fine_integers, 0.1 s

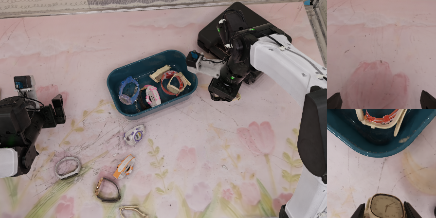R 367 -182 87, 9 19 -98, 87 -50 -2, 42. L 380 304 61, 86 2 -52, 3 -100 1, 89. Camera -20 -24 813, 42 -1 -91, -6 -100 -2
36693,-18209,8727,-26014,-15076,-2639,4205,38045,30409,6090,-27296,-422,-15395,8920

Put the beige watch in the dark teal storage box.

36955,-18164,9632,-26009,-15100,-3007,3790,38047,30409,6093,-27297,-418,-15398,8920
